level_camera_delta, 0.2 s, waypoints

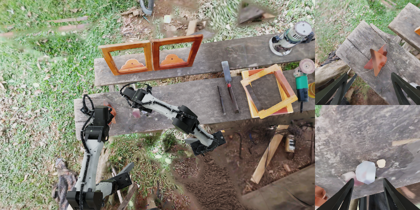R -76 1044 183, 3 100 -2, 95 -4 -29, 64. L -317 925 94, -41 86 32, 66 3 75, 93. Camera 1093, 0 98 18, 100 0 0

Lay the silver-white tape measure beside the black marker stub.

R493521502502500503501 L500500500500500500501
